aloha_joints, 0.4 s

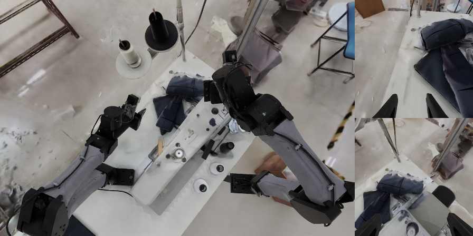R joints 41 84 93 -58 23 24, 327 -110 306, 70 10 -71, 14 -99 1, 90. L joints -18 59 20 5 8 6, 287 198 99, 72 -37 -58, -47 -89 -1, 42. Camera 48 5 890, 25 4 -97, 5 -100 -2
[-0.316, 1.035, 0.343, 0.081, 0.142, 0.102, 0.45, 0.713, 1.468, 1.624, -1.013, 0.407, 0.416, 0.97]

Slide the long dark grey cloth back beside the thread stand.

[-0.255, 1.243, 0.359, 0.232, 0.326, 0.232, 0.27, 0.713, 1.468, 1.624, -1.013, 0.407, 0.416, 0.98]
